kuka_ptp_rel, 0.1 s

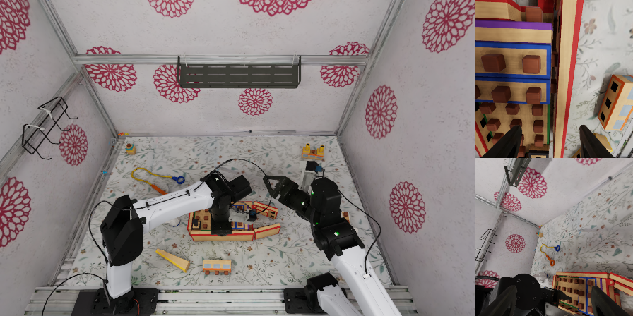R joints 15 45 42 -16 -21 49, 270 -170 279, 77 57 -29, 14 -59 -79, 77. L joints -54 113 93 -70 0 33, 215 -4 96, 1 0 -100, -100 -3 -1, 59. Camera -130 -65 890, 63 1 -77, 0 -100 -1

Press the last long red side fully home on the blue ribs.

R: GRIP(77.3)
L: PTP_REL {A1 0.01, A2 0.05, A3 -0.30, A4 0.42, A5 0.00, A6 0.01}
L: GRIP(59.5)
